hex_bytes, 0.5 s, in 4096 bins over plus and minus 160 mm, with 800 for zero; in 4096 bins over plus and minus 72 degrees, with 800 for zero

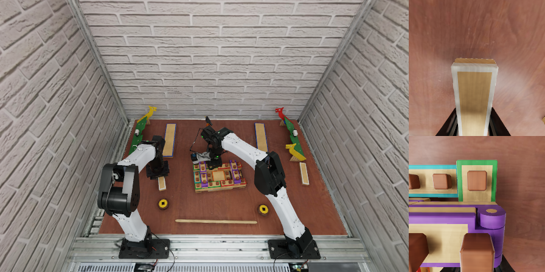R 35 839 484, -20 98 -4, -11 2 99, 31. L -212 842 419, 0 100 -3, 97 0 24, 31. Camera 903, 0 78 63, 100 0 0

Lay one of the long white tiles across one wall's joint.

7FA7F781E800800800FFF8027F88027F87FE7F8FFF
